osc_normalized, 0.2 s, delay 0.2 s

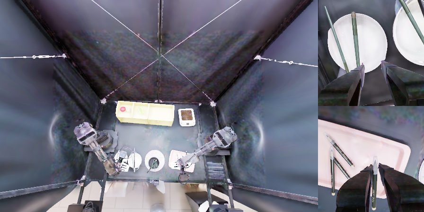R -191 -181 95, -12 0 -99, -13 99 1, 5. L -177 286 101, 32 4 -95, -26 -96 -12, 22. Camera -216 3 1248, 44 -1 -90, 2 -100 2

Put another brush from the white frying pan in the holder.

[0.000, 0.000, 0.000, 0.000, 0.000, 0.000, 1.00, -0.003, 0.037, -0.033, -0.004, -0.033, -0.002, 0.24]
